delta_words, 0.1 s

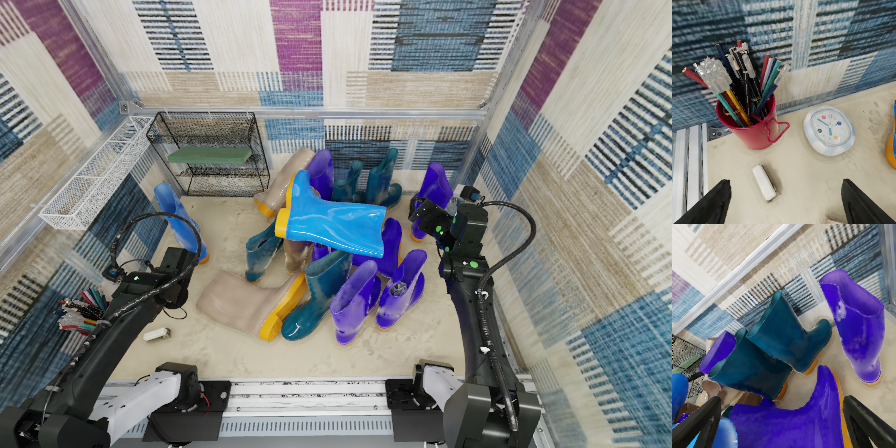R 245 548 512, -14 26 96, 82 57 -4, 93. L -490 668 315, -79 57 24, 30 0 96, 78. Camera 868, 0 77 64, 100 -1 0

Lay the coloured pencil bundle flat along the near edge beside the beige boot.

L left 15 up 1 near 7 tipaway 2 cw 3 close 6
